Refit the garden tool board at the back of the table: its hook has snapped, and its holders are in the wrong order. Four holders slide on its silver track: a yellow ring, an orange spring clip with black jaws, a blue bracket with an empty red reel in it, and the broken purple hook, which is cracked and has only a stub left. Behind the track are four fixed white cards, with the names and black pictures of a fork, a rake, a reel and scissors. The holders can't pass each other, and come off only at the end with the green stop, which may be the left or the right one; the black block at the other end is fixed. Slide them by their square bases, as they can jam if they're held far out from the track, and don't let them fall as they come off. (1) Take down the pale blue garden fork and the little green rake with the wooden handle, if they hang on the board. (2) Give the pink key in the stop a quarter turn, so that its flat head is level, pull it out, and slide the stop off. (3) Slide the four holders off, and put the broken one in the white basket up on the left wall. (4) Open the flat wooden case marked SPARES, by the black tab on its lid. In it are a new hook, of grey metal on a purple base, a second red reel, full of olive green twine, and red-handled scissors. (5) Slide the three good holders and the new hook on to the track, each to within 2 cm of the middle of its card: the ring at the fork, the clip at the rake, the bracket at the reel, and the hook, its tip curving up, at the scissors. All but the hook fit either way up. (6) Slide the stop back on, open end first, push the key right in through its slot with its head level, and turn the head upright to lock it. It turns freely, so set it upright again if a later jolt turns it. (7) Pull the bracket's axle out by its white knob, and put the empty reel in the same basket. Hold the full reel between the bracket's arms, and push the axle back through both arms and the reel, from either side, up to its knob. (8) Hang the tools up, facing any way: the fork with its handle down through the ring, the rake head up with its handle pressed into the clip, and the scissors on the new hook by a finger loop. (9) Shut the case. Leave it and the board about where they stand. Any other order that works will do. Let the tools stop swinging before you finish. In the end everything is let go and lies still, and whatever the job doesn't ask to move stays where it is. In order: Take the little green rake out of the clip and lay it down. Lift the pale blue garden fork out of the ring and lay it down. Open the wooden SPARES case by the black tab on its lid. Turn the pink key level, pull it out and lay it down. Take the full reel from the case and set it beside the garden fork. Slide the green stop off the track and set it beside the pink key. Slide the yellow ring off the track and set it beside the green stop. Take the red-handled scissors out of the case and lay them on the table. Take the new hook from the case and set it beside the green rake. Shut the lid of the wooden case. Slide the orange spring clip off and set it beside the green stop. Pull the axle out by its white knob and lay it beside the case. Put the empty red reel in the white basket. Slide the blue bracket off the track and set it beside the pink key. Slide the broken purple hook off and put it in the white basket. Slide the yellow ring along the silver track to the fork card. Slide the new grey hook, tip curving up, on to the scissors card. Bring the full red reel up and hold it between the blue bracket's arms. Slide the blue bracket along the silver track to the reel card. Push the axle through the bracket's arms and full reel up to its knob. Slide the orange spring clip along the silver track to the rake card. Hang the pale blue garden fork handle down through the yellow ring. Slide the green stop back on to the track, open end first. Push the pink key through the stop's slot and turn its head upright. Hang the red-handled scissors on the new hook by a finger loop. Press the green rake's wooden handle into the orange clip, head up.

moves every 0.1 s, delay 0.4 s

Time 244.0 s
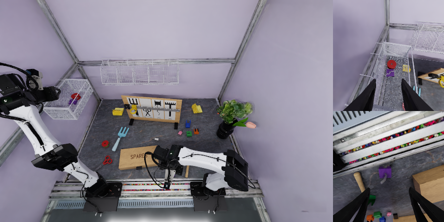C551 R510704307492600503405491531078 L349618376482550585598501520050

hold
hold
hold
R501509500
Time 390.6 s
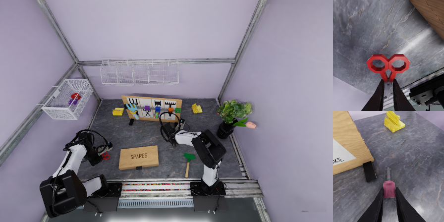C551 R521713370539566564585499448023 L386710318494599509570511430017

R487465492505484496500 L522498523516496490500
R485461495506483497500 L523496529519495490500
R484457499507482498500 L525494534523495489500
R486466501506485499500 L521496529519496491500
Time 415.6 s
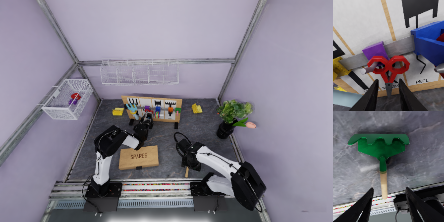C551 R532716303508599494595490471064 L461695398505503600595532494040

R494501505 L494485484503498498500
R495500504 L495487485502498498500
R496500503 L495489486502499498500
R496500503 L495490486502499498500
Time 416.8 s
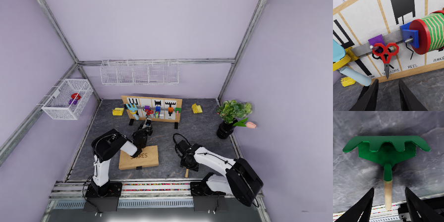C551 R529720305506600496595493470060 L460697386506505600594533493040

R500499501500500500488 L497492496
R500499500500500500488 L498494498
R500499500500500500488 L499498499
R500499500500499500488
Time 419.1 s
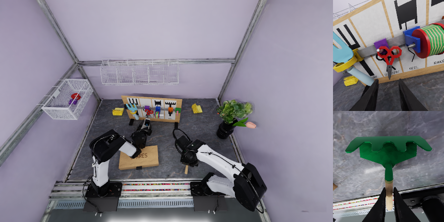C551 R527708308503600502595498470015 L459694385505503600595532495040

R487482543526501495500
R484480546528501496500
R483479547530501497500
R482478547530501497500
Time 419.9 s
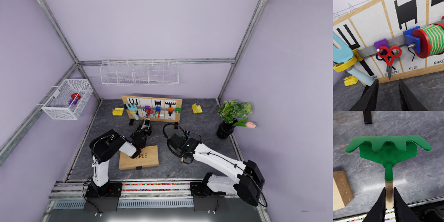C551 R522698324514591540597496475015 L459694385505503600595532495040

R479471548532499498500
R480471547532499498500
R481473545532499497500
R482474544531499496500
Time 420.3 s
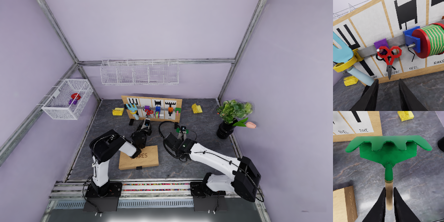C551 R518695337517577562597498476015 L459694385505503600595532495040

R482472544531499497500
R482469544532500498500
R483467543533500499500
R483465542533500499500
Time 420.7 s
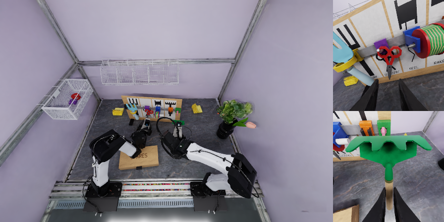C551 R512690350517557580598500479015 L459694385505503600595532495040

R484463538532499500500
R489466528526500502500
R493467523522500504500
R496471520519500505500
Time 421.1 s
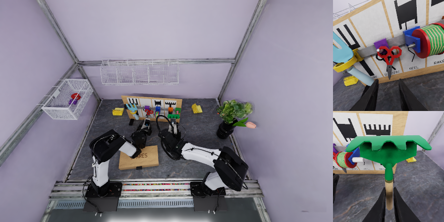C551 R507687363517534593599498483015 L459694385505503600595532495040

R497477520516500504500
R496480518514499504500
R494479514512498505500
R494479512511497506500
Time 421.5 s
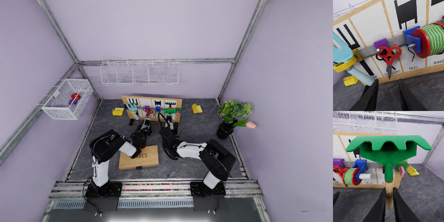C551 R503683373516516597599497485015 L459694385505503600595532495040

R495483511508497506500
R497487512507498505500
R497489512506498505500
R496491512505498504500
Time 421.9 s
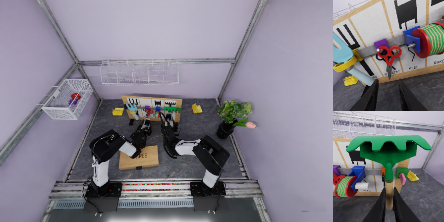C551 R504681379517506598598497483015 L459694385505503600595532495040

R496491509505497504500
R496491506505497504500
R496492503504497504500
R496493502504498504500
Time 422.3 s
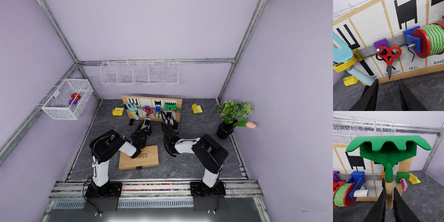C551 R504679382517504598598498483015 L459694385505503600595532495040

R496493502504498504500
R496493502504498504500
R497493502504498504500
R498493502504499504500
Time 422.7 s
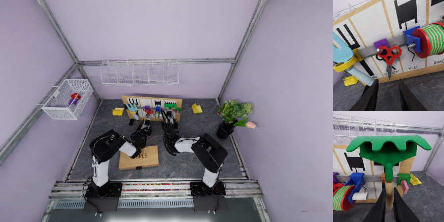C551 R504679384517504598599498483015 L459694385505503600595532495040

R499495501503499503500
R499497501
hold
hold
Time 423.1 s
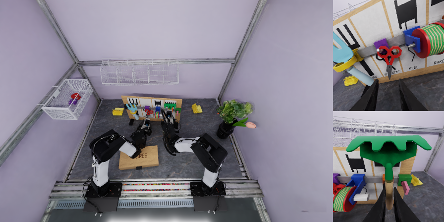C551 R503678384516502599599500484015 L459694385505503600595532495040

hold
hold
R501502506498500501500
R502502512496500502500
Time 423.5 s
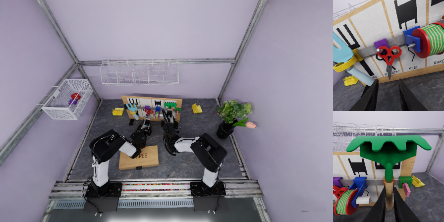C551 R503676384515500599599503485015 L459694385505503600595532495040

R502503515496500501500
R501505514496500500500
R500509511496499499500
R499510509496499498500
R501507509497500499500
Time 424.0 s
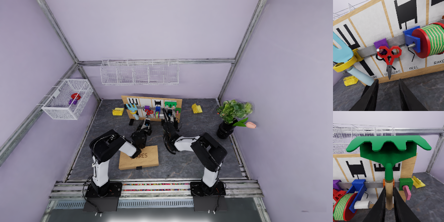C551 R503675387516501599599505484015 L459694385505503600595532495040

R501506511
R502505511
R502503511
R501503507
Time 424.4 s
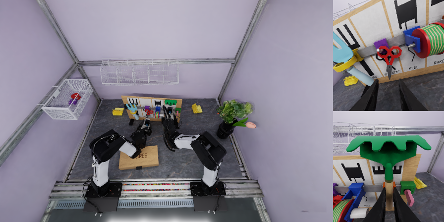C551 R503675390516502599599505484015 L459694385505503600595532495040

R500503503
R500503503
R500503503
R500503503
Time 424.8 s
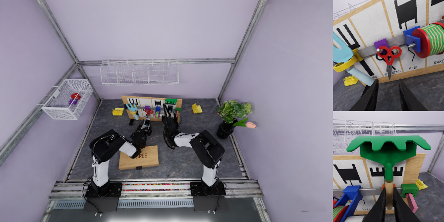C551 R504676393516503599599505484015 L459694385505503600595532495040

R500503503
R500503503
R500503503
R500503503
R500503503
R500503503
R500503503
R500503503
R500503503499499500526
R500503503499499500526
R500504502498499499516
R499506498
R498506498
R499504498
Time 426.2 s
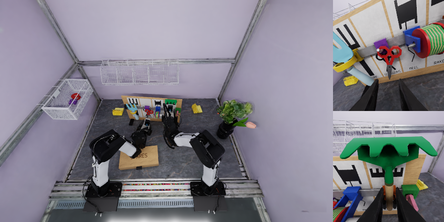C551 R504675394516503599599505484032 L459694385505503600595532495040

R499503490
R499502483
R501501469
R503497457
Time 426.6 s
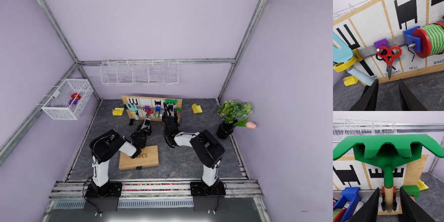C551 R504676394515504599599505484040 L459694385505503600595532495040

R506489463501502502500
R522483474499502502500
R537485483495502500500
R541491485492500499500
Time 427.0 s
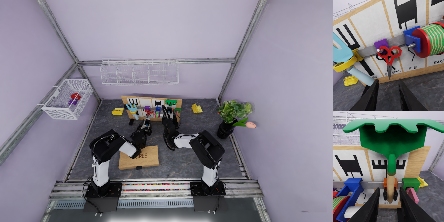C551 R503680389513507599599501486040 L459694385505503600595532495040

R543494493490499498500
R540500498488497496500
R535506499487496495500
R530508502488495495500
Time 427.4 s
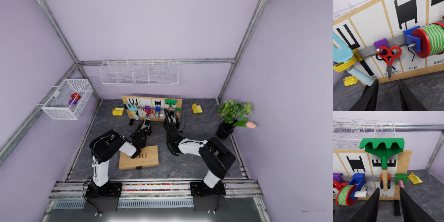C551 R508675381513508599599503486040 L459694385505503600595532495040

R523507504489494496500
R520504506491494497500
R515497506494495498500
R511490505497495499500
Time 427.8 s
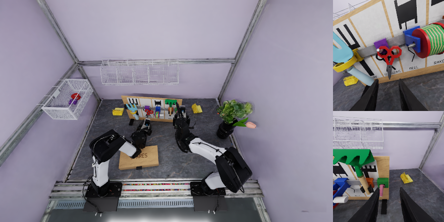C551 R522671381514516598599501485040 L459694385505503600595532495040

R506488503499496499500
R505488502500496499500
R505487502500497499500
R507486502
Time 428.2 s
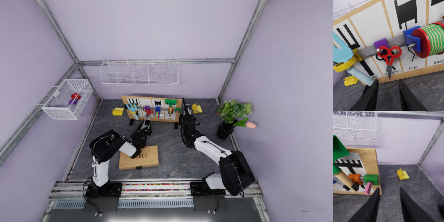C551 R530675383512527596599497488040 L459694385505503600595532495040

R508484503
R508485503502498499500
R507485502
R504484501
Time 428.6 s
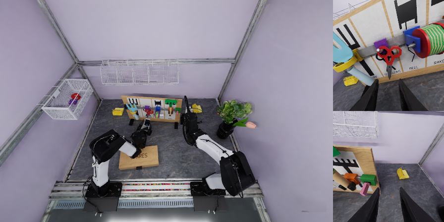C551 R532675384510530595599496491040 L459694385505503600595532495040

R501485500503499499500
R500485499503499499500
R501484499503500500500
R501485499503500500500
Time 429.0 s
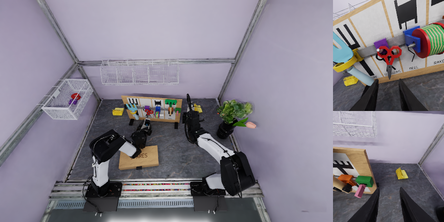C551 R535675385509532594600496491040 L459694385505503600595532495040

R501487499503500500500
R501491499
R501497500
hold
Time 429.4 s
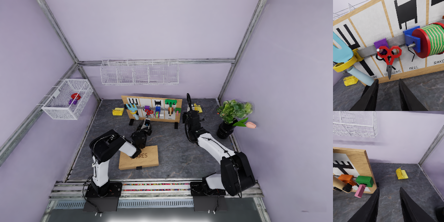C551 R535674385509532594600496492040 L459694385505503600595532495040

hold
hold
hold
hold
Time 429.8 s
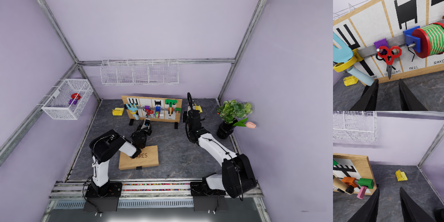C551 R535671385509530595600496492040 L459694385505503600595532495040

hold
hold
hold
hold
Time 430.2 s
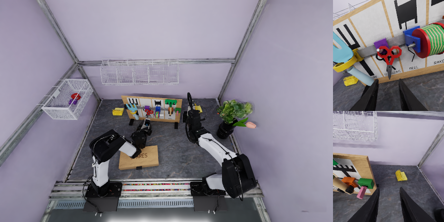C551 R535671385509530595600495492040 L459694385505503600595532495040

hold
hold
hold
hold
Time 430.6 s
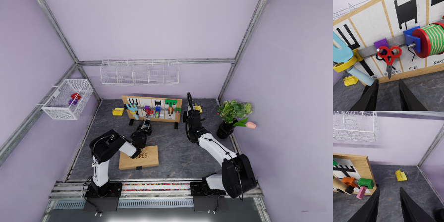C551 R535671385509530595600496492040 L459694385505503600595532495040

done
